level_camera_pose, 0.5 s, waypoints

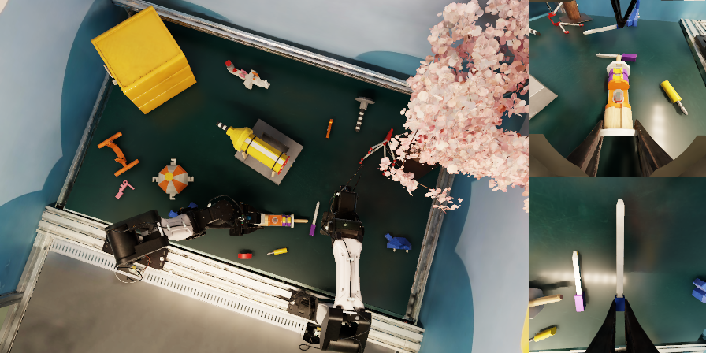R 226 1339 31, 12 99 9, 98 -10 -19, 11. L -15 1381 44, 86 51 -2, -2 0 -100, 44. Camera 1404, 0 99 13, 100 0 0
R556835258512599509598490481011 L496845261586551498498500400044

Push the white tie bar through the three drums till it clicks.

R557831258501600505597498525000 L496845261586551498498499400000
